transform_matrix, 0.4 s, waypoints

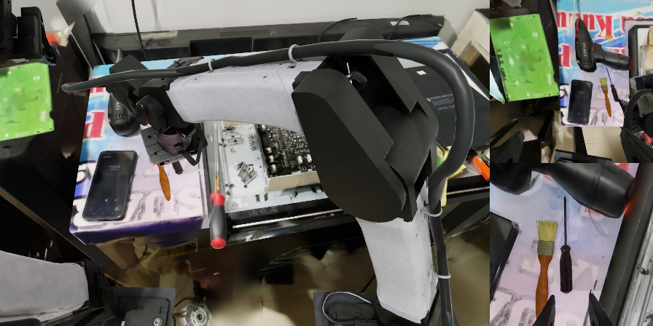R 297 145 64, 37 17 -91, 43 -90 1, 30. L 267 318 298, 45 7 -89, 17 -99 0, 92. Camera -72 -1 554, 57 2 -82, 2 -100 -1
right matrix: 0.823 0.434 0.367 0.297 0.399 -0.901 0.169 0.145 0.404 0.007 -0.915 0.064; gripper: 0.030
left matrix: 0.877 0.167 0.451 0.267 0.150 -0.986 0.074 0.318 0.457 0.003 -0.889 0.298; gripper: 0.092

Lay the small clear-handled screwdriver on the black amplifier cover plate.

right matrix: 0.818 0.444 0.364 0.295 0.408 -0.896 0.176 0.150 0.405 0.005 -0.915 0.060
